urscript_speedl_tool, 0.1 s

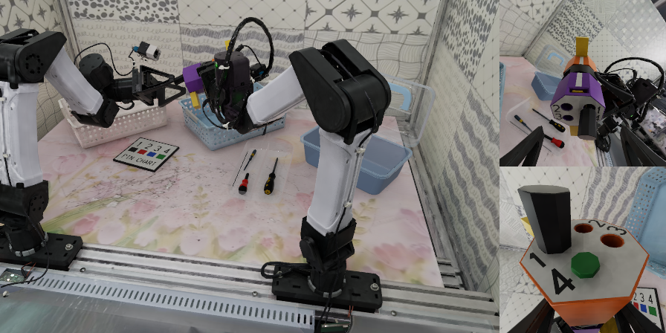R -93 376 880, -33 7 94, 24 97 1, 63. L -184 399 886, 99 -12 -6, -13 -68 -72, 85. Camera 638, 0 59 81, 100 0 0

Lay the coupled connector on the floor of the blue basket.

speedl(in_tool([0.074, 0.016, 0.093, -0.36, -0.08, 0.05]), a=5) # right
rq_move(112) # right
speedl(in_tool([0.000, 0.000, 0.000, 0.00, 0.00, 0.00]), a=5) # left
rq_move(22) # left
